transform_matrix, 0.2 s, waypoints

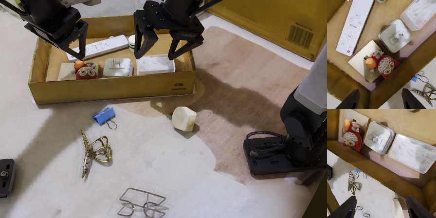R 189 -61 117, -3 43 -90, 32 -85 -42, 76. L 224 108 115, 9 -20 -97, -71 -70 7, 64. Camera -328 -29 566, 64 -6 -77, -9 -100 -1
right matrix: 0.946 0.323 -0.032 0.189 0.304 -0.849 0.433 -0.061 0.113 -0.419 -0.901 0.117; gripper: 0.076
left matrix: 0.693 -0.715 0.095 0.224 -0.690 -0.695 -0.202 0.108 0.210 0.075 -0.975 0.115; gripper: 0.064

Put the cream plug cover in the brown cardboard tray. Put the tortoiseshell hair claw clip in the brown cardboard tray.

right matrix: 0.998 0.050 -0.038 0.162 0.060 -0.933 0.356 -0.091 -0.018 -0.358 -0.934 0.125; gripper: 0.077
left matrix: 0.825 -0.553 0.113 0.180 -0.540 -0.832 -0.129 0.116 0.166 0.046 -0.985 0.123; gripper: 0.069
